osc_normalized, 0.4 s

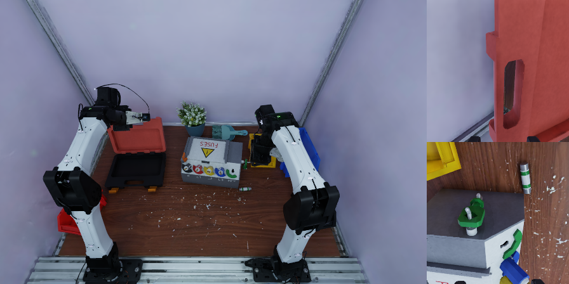R 342 -222 226, 16 14 -98, -98 15 -14, 45. L 530 309 260, 68 1 -74, -74 -4 -68, 33. Camera -117 -69 877, 64 1 -77, 0 -100 -1

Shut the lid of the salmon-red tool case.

[0.000, 0.000, 0.000, 0.000, 0.000, 0.000, -0.02, 0.036, 0.053, -0.016, 0.021, 0.001, -0.002, 0.28]
